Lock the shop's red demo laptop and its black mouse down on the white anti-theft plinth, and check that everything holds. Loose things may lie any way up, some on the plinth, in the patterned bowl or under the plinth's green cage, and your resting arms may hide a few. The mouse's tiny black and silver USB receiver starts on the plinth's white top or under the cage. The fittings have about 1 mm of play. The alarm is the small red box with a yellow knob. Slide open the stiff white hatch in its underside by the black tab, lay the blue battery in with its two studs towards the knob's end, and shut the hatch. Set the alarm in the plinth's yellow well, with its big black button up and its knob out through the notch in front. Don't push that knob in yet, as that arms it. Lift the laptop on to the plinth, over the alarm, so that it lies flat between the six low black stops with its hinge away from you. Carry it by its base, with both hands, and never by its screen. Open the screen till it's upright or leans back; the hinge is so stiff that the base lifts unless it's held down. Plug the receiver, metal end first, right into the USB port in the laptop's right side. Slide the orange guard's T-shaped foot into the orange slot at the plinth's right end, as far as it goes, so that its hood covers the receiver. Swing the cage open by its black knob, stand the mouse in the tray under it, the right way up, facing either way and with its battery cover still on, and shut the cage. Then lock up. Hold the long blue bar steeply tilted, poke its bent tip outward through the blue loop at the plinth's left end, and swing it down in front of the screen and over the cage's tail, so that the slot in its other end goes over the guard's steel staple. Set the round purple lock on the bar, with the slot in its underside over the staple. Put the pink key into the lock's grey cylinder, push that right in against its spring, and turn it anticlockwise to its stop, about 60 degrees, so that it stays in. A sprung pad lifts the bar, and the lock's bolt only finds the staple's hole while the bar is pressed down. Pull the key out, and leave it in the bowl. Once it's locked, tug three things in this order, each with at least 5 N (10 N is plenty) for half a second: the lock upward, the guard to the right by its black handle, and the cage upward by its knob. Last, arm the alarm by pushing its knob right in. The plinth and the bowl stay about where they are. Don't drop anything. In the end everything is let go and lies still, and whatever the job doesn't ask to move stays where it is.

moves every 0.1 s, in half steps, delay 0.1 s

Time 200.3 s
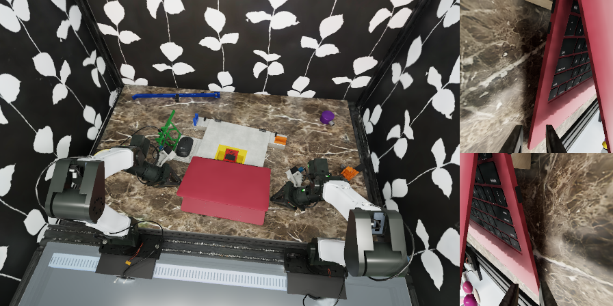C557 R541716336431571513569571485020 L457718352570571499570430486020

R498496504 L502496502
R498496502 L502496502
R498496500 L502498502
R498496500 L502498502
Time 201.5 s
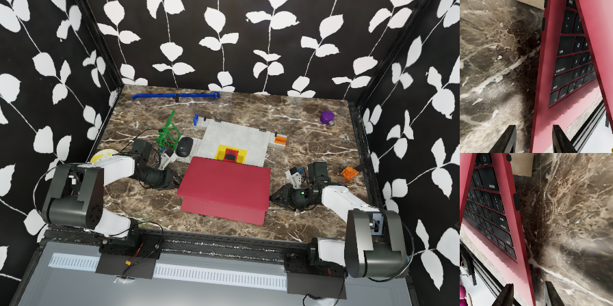C557 R540720338429568521568573495028 L460720351572569507569431478031

R483502538529494506500 L523498540525496492500
R482502530518496504500 L521498534518496495500
R482504522510498503500 L520504524512498497500
R481506516506498503500 L518508519506498500500
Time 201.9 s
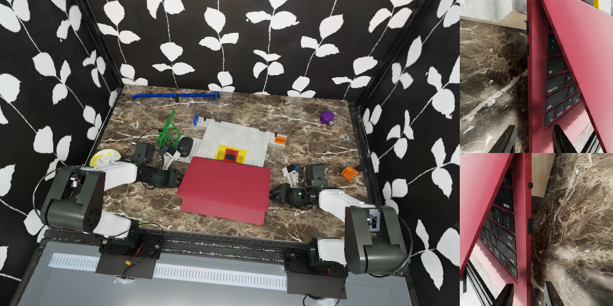C557 R537721342428564526567574505028 L463720355574565515567431472031

R487506513 L511510515
R489508511 L509512513
R489510511 L509514511
R491510509 L507514509
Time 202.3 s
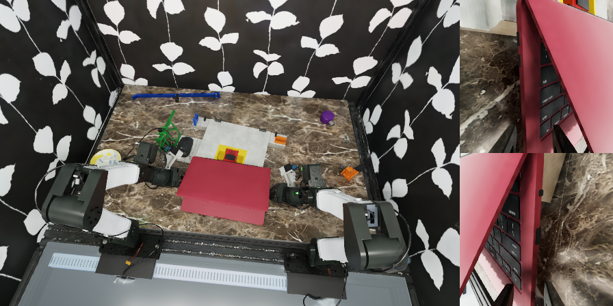C557 R535721343427563526566575506028 L465721356575565515566430472031

R497508508 L505510510
R501504508 L503506510
R500504506 L503506510
R500504506 L503506510
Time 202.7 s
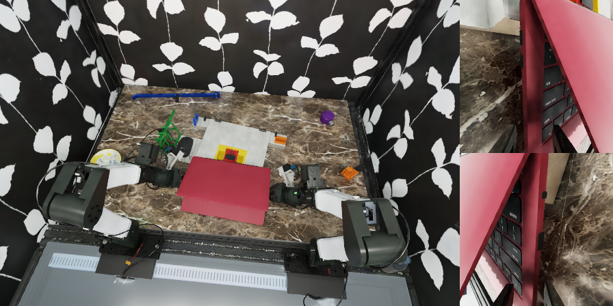C557 R535722343426562526566575506028 L465722356574565515567431473031

R500504506 L503504508
R500506504 L500502506
R500504504 L500500504
hold
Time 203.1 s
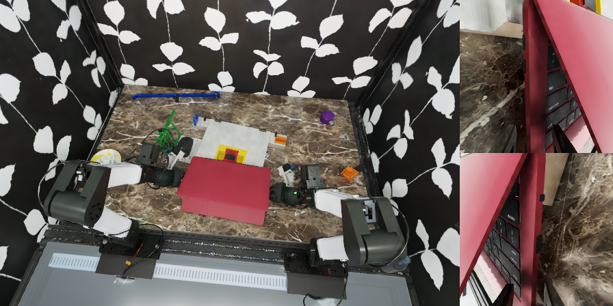C557 R534722344427563526566575506028 L465723357574566516567431472031

hold
hold
hold
hold
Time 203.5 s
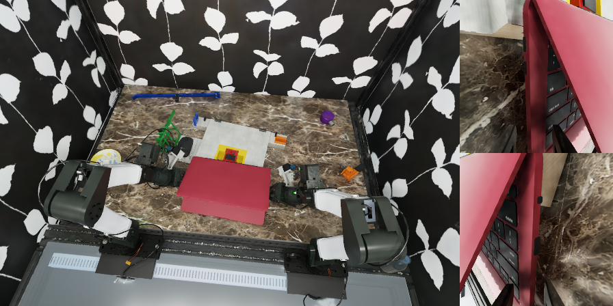C557 R535723344427563527566575506028 L465723357574566516567432472031

R500498500500500500494 L502498500500500498494
R498498500500500500494 L502498500500500498494
R498498500500500500489 L502498500500500500489
R500498500502500500489 L500498498498500500489
R500496500502500502490 L500500498498500500489
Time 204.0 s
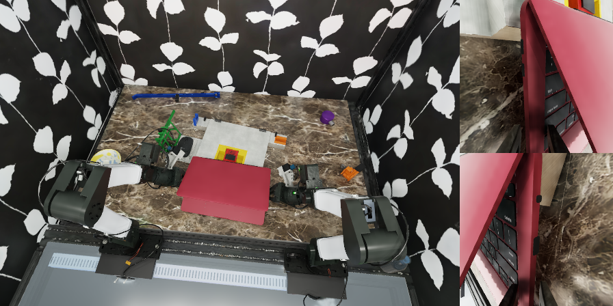C557 R535723344427563526567574506020 L466723357573566517567432472022

R500496500502500502494 L502498498498500498489
R500496500502500502494 L500498498498500498494
R500496500502500502494 L502498498498500498494
R500496500502500502504 L502498498498500498494
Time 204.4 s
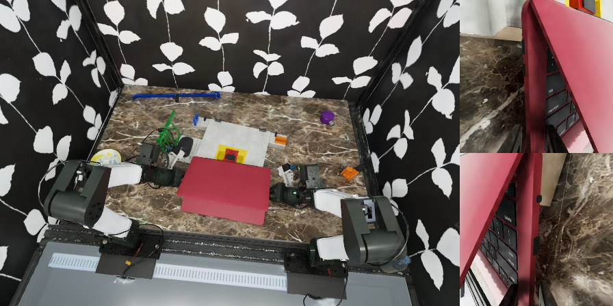C557 R535723344427563526567574506019 L466723357573566517567432472022

L502498498498500498504
hold
hold
hold
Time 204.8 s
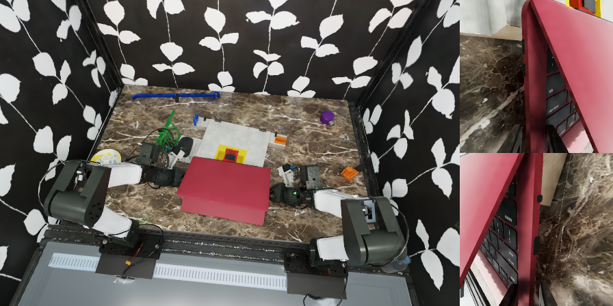C557 R535723343427563527567574506019 L466723357574566516567432472022

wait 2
R496494500 L502494500
R496490500498500500500 L502492500
R496484504494500502500 L504484502496500500500
R497480510492500503500 L504478506494500500500
R497472516488500503500 L505470510490500503500
R497468518484500503500 L507466513486500503500
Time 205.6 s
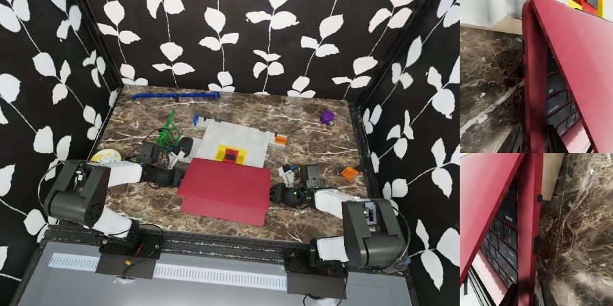C557 R535721343427564524566575502019 L466722356573567513568431476022

R498466520482500505500 L505464516484500503500
R497468518478500506500 L503466514480500504500
R497474512476498506500 L503472508478500504500
R497474510476498506500 L502474504478500504500
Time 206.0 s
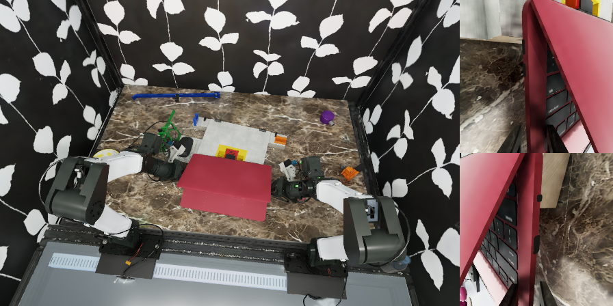C557 R535717345426564519565576495019 L466717359571570507569430482022

R497478506480498506500 L502478502482500503500
R496480504484498503500 L502480500486500501500
R494486502488498503500 L502486498492500501500
R494490504492498503500 L502490500
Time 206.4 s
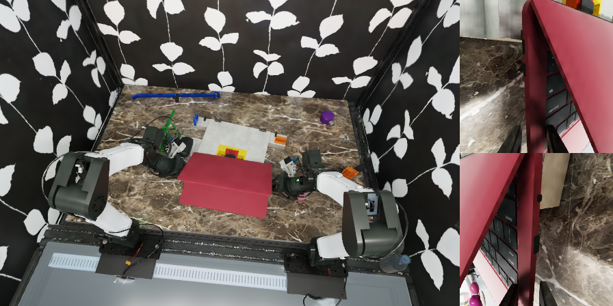C557 R535715345425565514564576489019 L466715359570571501571430488022

R495494506 L502492502
R497492508 L502492506
R497492510 L503492508
R497492510 L503492508
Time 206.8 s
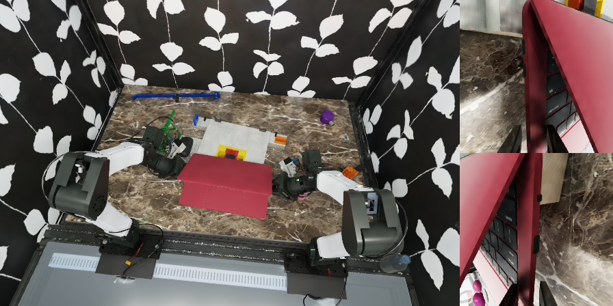C557 R535715345425565512564576488019 L466715359570571500571430489022

R497494510 L503492508
R497494506 L502494506
R496496502 L504496504
R496498500 L504496502
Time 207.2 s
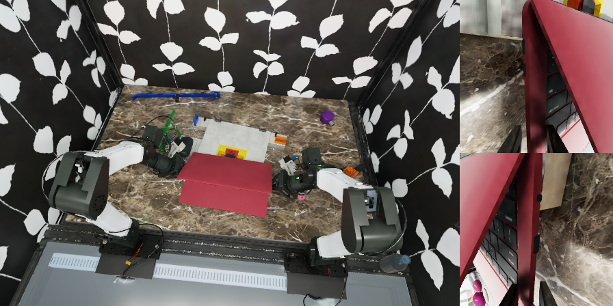C557 R535714346425565512564576488019 L466714359570571501571430489022

L504496500
L504498500
L504498500
L502498500
L502498502
L502498500
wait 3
R499498512 L505498516
R502498526 L506496530
R506496550502502502500 L511496557502504498500
R509496565502504502500 L514496575502506498500
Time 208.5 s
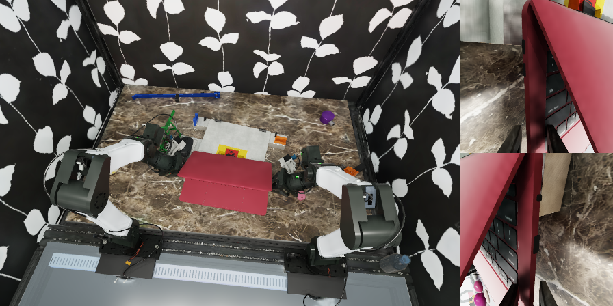C557 R535714350425565512563576487019 L466714363569572501572431489022

R506496550 L513498557502506498500
R506496550 L511498557500506496500
R506496552500502500500 L511498557498506496500
R509496559 L514500567498506496500
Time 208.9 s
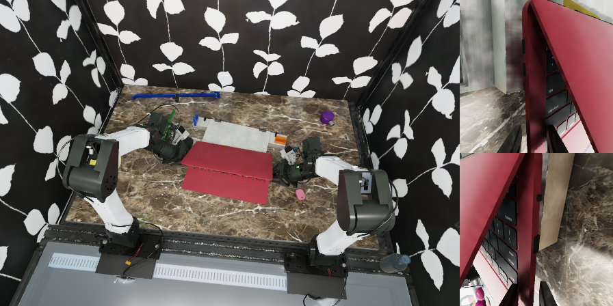C557 R537714360425564515563577486019 L468714375569572501571431487022

R509496563502502500500 L514500571498506496500
R509496563 L514500571498508496500
R509498557500502500500 L513502565496508496500
R509500559 L511504565496508496500
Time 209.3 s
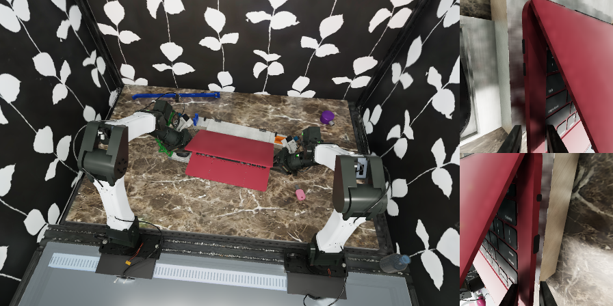C557 R539714373425564518563577486019 L471713390569572500571432483022

R508500553498502500500 L511504559494506497500
R508500550 L508506553494506497500
R507502540 L508508544494506497500
R506504530496500500500 L507510532494506497500
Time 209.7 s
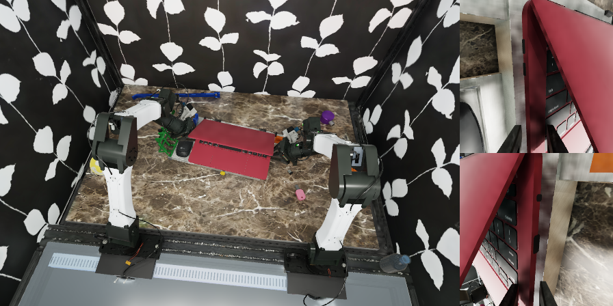C557 R540714384426564521562577485019 L472713402569572500571432481022

R504506522 L504512524494506497500
R503506514 L503512516494504497500
R503506510 L503510510494504497500
R502506506496500500500 L503510508494504497500
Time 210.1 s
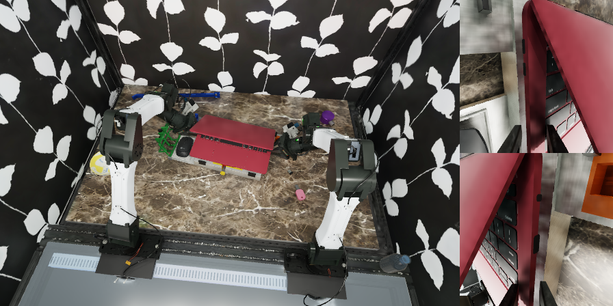C557 R541715388426564521562577484019 L473714407569572499570432481022

R504506506 L503510508494504497500
R502506506 L503510508494504497500
R502506506 L502510504496504496500
R502506502 L502512502496504496500
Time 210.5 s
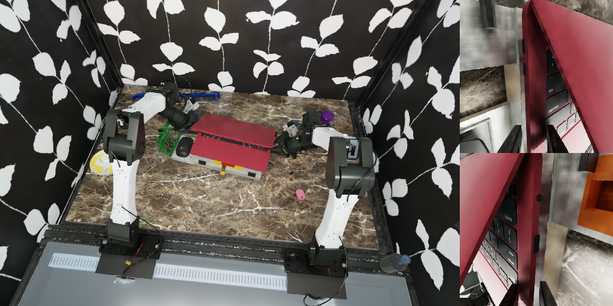C557 R541716390426564521562577483019 L474715410569572498570432481022

R502508500 L502512500496504496500
R502506498 L502512498496504496500
R502504498 L502510496496504496500
R502502496 L500506494
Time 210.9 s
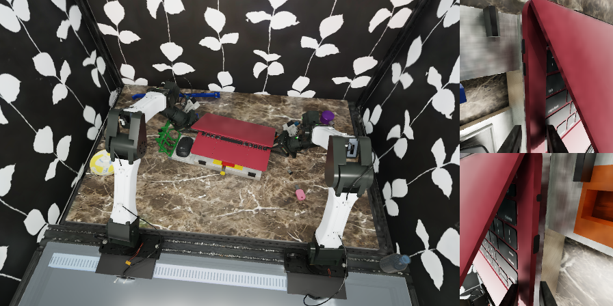C557 R541716391426564521562577483019 L474716411569572497570432481022

R502500496 L500504494
R501502494 L499506492
R501502494 L499506492
R501502494 L499506492
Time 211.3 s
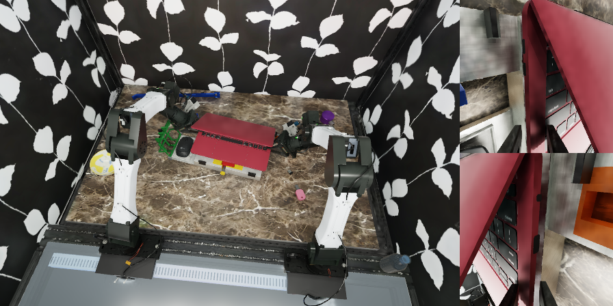C557 R541716391426564521562577483019 L474716411569572497570431481022

R502500496 L500504494
hold
hold
hold
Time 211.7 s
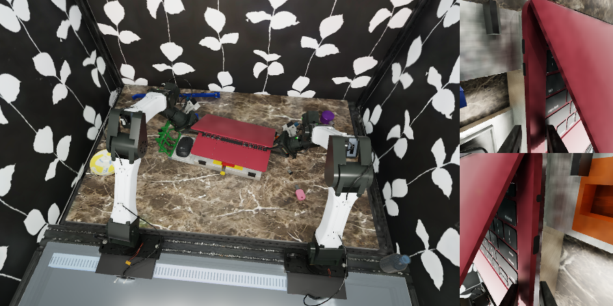C557 R541717390426564520562577482019 L474716410570571495569430481021

hold
hold
hold
hold
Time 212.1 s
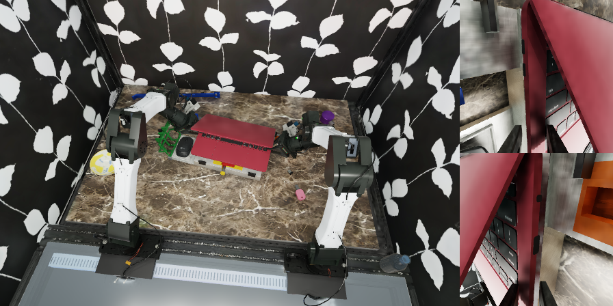C557 R541716391426564520562577484019 L474716410570571495569430481021

R500504498 L500504500
R500508498 L500508498
R500512498 L500512496
R500518498 L500518494500498500500
R500520496 L500522494
R500522496 L500522494
R500518496 L500516496
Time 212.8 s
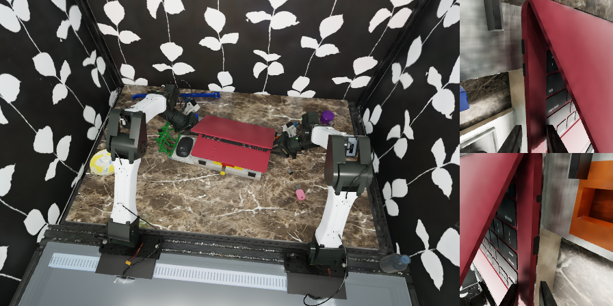C557 R541718391426564519562577484019 L474718410571570495568430481021

R500518496 L500516496
R500518496 L500516496
R500518494 L500516494
R500516494 L500516494
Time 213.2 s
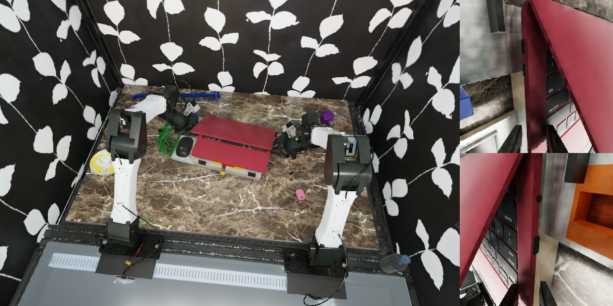C557 R541719391426564520562577485019 L474719410571570497568430480021

R499516492 L499514492
R499514492 L499514492
R499514492 L499514492
R499514492 L499514492
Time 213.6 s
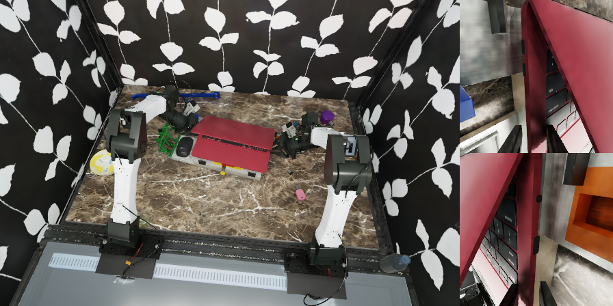C557 R541719391426564520562577486019 L474719410571570497568430479021

R499512492 L499512492
R500508494 L501508494
R501508494 L502506496
R501506494 L502506496
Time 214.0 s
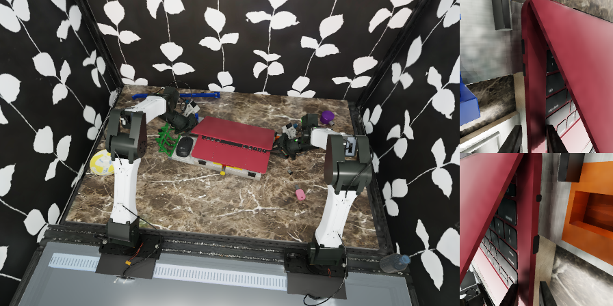C557 R541720391425563521561577485019 L474720410571570496568430480021

R501506494 L502506496
R501506494 L502504496
R500504496 L502504498
R500504496
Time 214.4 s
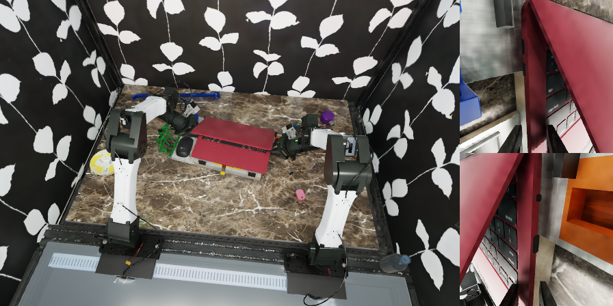C557 R541720391425563520561577484019 L474721410571570496568429481021

R500504496
R502504496
R502504496
R502504496
R500504498
R500504498
R500504498
R502504498
R502504498500500498514 L500502500500500502514
R500502498500500498510 L500502500500500502510
R502502500502500498506 L498502500500500502506
R508500505 L492500505
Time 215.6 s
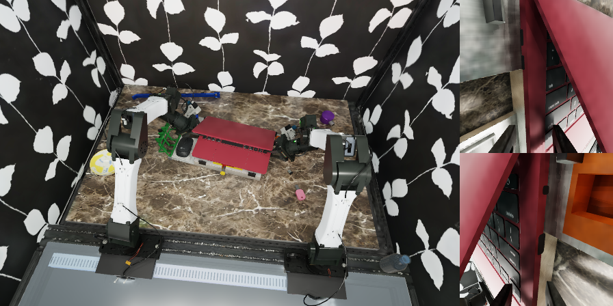C557 R540721389425564518561577483029 L475721409571570495569430480031

R511500507 L492500505
R509500507 L492500505
R509498509 L492500505
R517488507 L484490505
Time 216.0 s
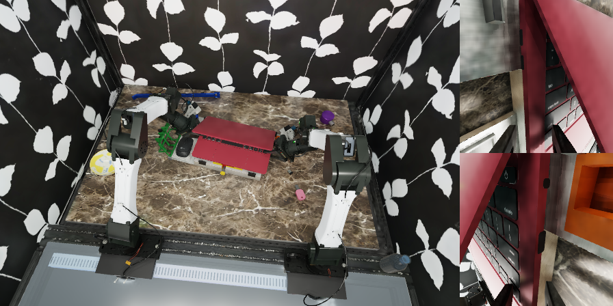C557 R540721389425564518561577483029 L475721409571570495569430480031

R526478502 L476478506
R551452488 L450448500
R572424472 L424418498504496502500
R577410462508500497500 L414414477510496501500
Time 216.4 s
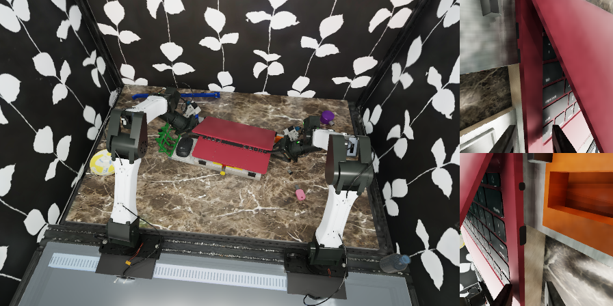C557 R546720387426565518561576480029 L472719408571570493568429480031

R570406454510498499500 L410416457516494503500
R554418447510496501500 L425428440518496504500
R530434431508496503471 L434446433520498504469
R516442420506500505471 L439460437523498506469
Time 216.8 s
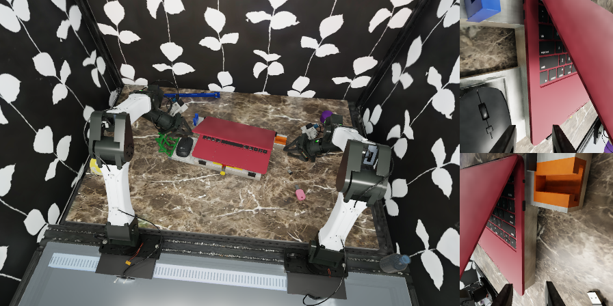C557 R559709382428565524562576482011 L462708399571570498568430477013

R503442413507502507489 L439468439523498506488
R472450428511504507500 L439464443531496507500
R445460442513504509500 L447462440537496509500
R432472453513506509500 L455464442537496509500
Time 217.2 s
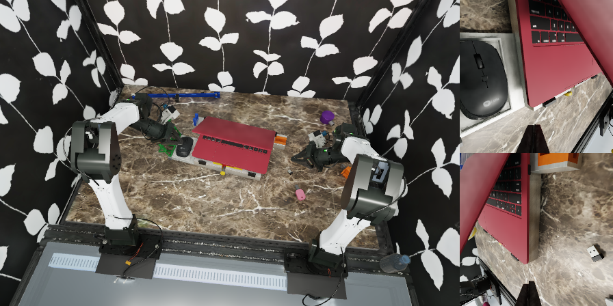C557 R557704368427563527560578481000 L456704386571570504568433470000

R421484486513506509500 L468468452539496511500
R419494513513508507500 L477474460541494511500
R418500529510508505500 L483482463539492513500
R425512536510508503500 L489482469541492513500
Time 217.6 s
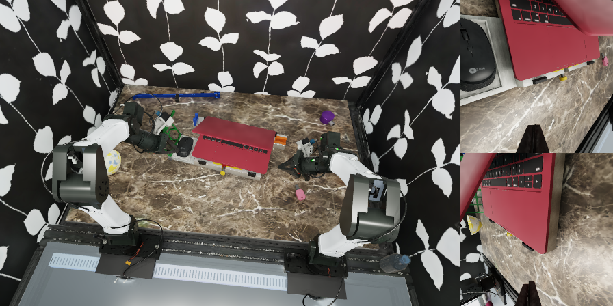C557 R543706363424559527557580483000 L454700374571569515568439459000

R433520542510510501500 L496480478541490513500
R439526543512512499500 L501482482539490513500
R463520537508512499500 L508482481543486512500
R485508533508510499500 L516480481547484512500
